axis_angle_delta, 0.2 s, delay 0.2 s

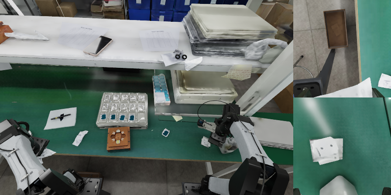R 261 -382 740, 20 -6 -98, 88 -42 20, 91. L 100 474 785, 3 22 -98, 100 -9 1, 64. Camera -69 -8 1466, 62 1 -79, 4 -100 2

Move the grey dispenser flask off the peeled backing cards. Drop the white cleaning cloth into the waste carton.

right position: -0.1 0.2 0.4; rotation: 0.57 -0.58 -0.58 0.9; gripper: 9.2
left position: -1.3 0.3 -0.5; rotation: -0.03 0.22 0.98 3.3; gripper: 2.4
